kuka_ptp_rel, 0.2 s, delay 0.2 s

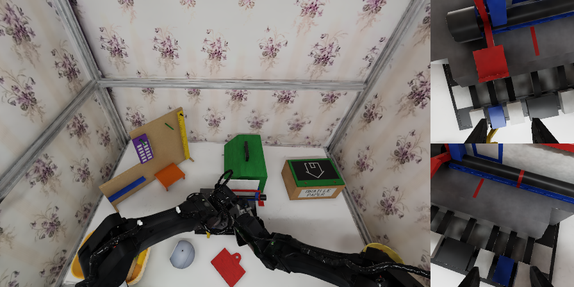R joints 50 87 38 -2 24 23, 279 -69 75, 69 20 -70, 32 -95 4, 44. L joints -48 101 71 -40 -13 -36, 289 34 88, 38 -10 -92, -19 -98 3, 43. Camera -55 17 851, 69 4 -72, 5 -100 -1

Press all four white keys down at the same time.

R: GRIP(44.5)
L: PTP_REL {A1 -0.23, A2 0.07, A3 0.07, A4 0.01, A5 -0.36, A6 0.04}
L: GRIP(43.3)
